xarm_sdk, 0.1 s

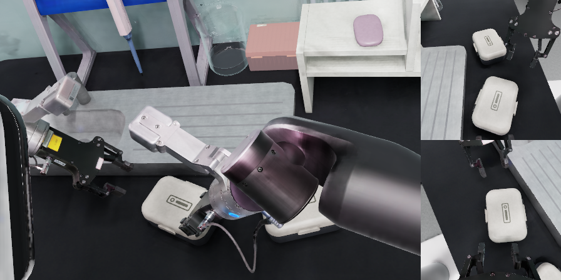R 340 33 128, 27 54 -79, 89 -45 0, 40. L 404 186 107, 1 -67 -74, -100 0 -1, 41. Camera -5 -189 760, 57 28 -77, 18 -96 -22
right.set_servo_cartesian([339.9, 33.5, 127.7, 179.8, -37.5, 63.5])
right.set_gripper_position(496)
left.set_servo_cartesian([403.9, 186.1, 106.9, -178.9, -41.8, -90.7])
left.set_gripper_position(500)

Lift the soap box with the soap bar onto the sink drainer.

right.set_servo_cartesian([371.7, 2.2, 99.4, 179.1, -33.7, 78.3])
right.set_gripper_position(486)
left.set_servo_cartesian([389.4, 215.1, 79.2, -180.0, -41.6, -89.8])
left.set_gripper_position(489)
